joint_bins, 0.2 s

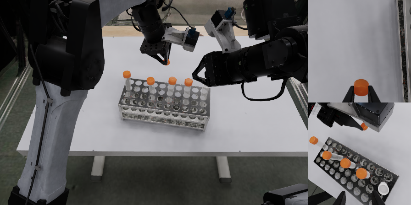R joints 14 68 51 -36 -20 4, 293 -98 179, 47 47 -74, 37 -87 -32, 36. L joints -24 134 123 -69 16 83, 435 -18 98, 3 -32 -95, -95 30 -13, 20. Camera -56 14 549, 59 0 -81, 0 -100 0

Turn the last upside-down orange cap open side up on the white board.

136 134 134 120 152 122 98 121 159 173 104 105 125 20
